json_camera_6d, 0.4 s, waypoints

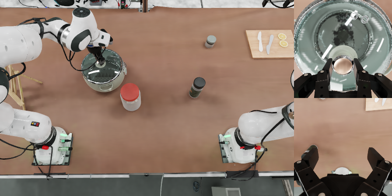R 567 -412 889, -1 39 92, 100 7 -2, 88. L -269 -211 1120, -1 39 92, 60 74 -31, 41. Camera 1148, 0 -39 -92
{"right": {"position": [0.567, -0.412, 0.889], "rotation": [0.067, -0.920, 0.387, 0.998, 0.066, -0.017], "gripper": 0.088}, "left": {"position": [-0.269, -0.211, 1.120], "rotation": [0.796, -0.552, 0.248, 0.605, 0.736, -0.305], "gripper": 0.041}}

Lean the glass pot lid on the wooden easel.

{"right": {"position": [0.567, -0.412, 0.888], "rotation": [0.067, -0.920, 0.387, 0.998, 0.066, -0.017], "gripper": 0.088}, "left": {"position": [-0.331, -0.231, 0.986], "rotation": [0.654, -0.697, 0.294, 0.748, 0.539, -0.387], "gripper": 0.001}}
